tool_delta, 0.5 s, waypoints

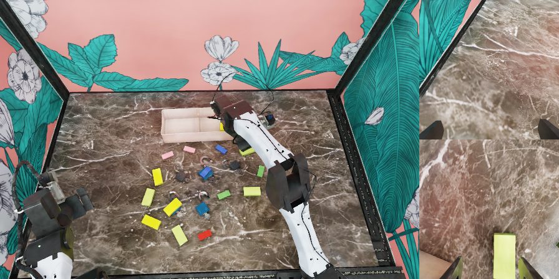R 148 858 489, 41 88 24, 38 8 -92, 54. L -416 782 244, -33 67 67, 90 0 43, 91. Camera 920, 0 87 49, 100 0 0

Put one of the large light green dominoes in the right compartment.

R490515520491501495501 L500500500500500500500
